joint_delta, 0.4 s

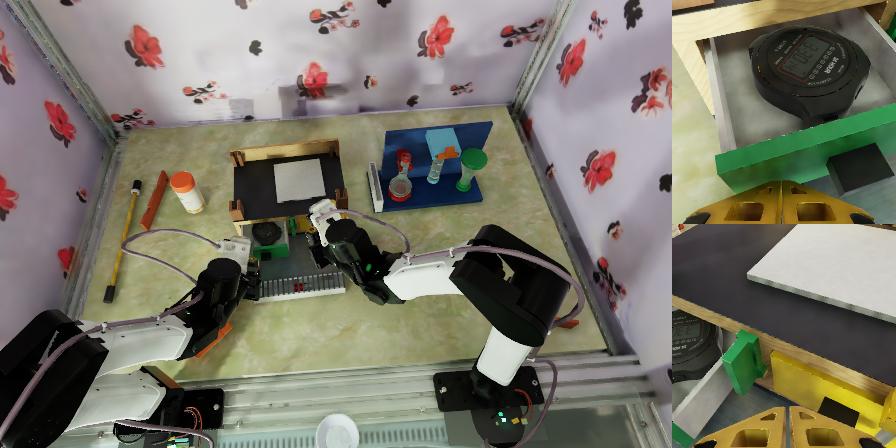R joints 50 99 41 33 16 7, 329 10 93, 77 48 -42, 53 -84 0, 0. L joints -38 76 13 30 -19 -11, 285 157 52, 83 -22 -52, -26 -97 0, 0. Camera -117 -19 841, 52 -2 -85, -7 -100 -2

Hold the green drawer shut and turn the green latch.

L564586566548573552500
